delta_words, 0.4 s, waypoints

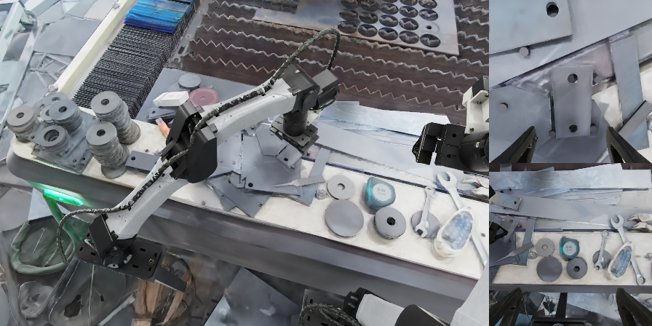R 352 449 256, 11 89 44, 97 0 -26, 93. L 134 691 428, 11 99 5, 73 -5 -68, 70. Camera 753, 0 88 47, 100 0 0

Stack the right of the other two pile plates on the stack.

L right 2 down 11 away 5 tipaway 2 ccw 1 tipleft 1 open 1
